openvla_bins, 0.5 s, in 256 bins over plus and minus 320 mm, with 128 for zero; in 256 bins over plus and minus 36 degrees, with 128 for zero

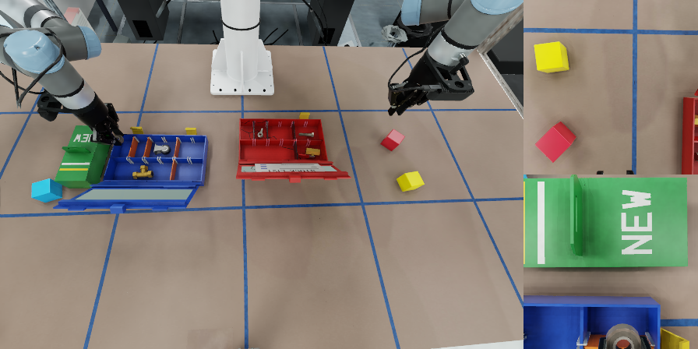R -465 -118 710, -5 41 91, -4 -91 41, 33. L 394 -188 643, -5 42 91, -100 2 -6, 24. Camera 704, 5 -42 -91

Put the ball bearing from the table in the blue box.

128 128 128 128 128 128 0 128 128 128 128 128 128 68
